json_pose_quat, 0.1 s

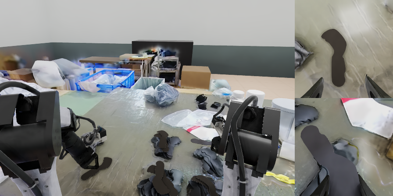R 515 -237 73, 59 29 -75, 49 -87 5, 41. L 304 257 74, 37 -23 -90, -53 -85 1, 67. Camera -170 -83 560, 90 22 -37, 23 -97 0
{"right": {"position": [0.515, -0.237, 0.073], "rotation": [0.068, -0.903, -0.246, -0.345], "gripper": 0.041}, "left": {"position": [0.304, 0.257, 0.074], "rotation": [0.063, 0.938, -0.266, 0.214], "gripper": 0.067}}

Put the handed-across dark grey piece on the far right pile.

{"right": {"position": [0.512, -0.252, 0.039], "rotation": [0.064, -0.925, -0.177, -0.329], "gripper": 0.030}, "left": {"position": [0.293, 0.278, 0.053], "rotation": [0.049, 0.952, -0.228, 0.197]}}
